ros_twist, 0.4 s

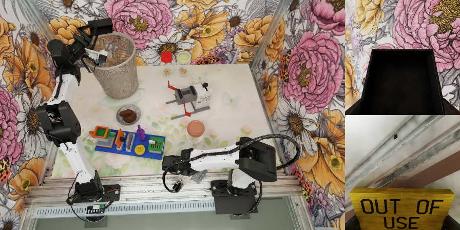R 91 -125 22, 23 -20 -95, 66 75 0, 88. L 595 284 396, 77 -60 21, 47 31 -83, 86. Camera -155 -19 937, 51 -2 -86, -4 -100 0

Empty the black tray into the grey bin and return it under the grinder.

right_twist: {linear: {x: 0.000, y: 0.000, z: 0.000}, angular: {x: 0.00, y: 0.00, z: 0.00}}
right_gripper: {position: 0.078}
left_twist: {linear: {x: 0.000, y: 0.002, z: 0.005}, angular: {x: 0.01, y: 0.00, z: -0.01}}
left_gripper: {position: 0.075}
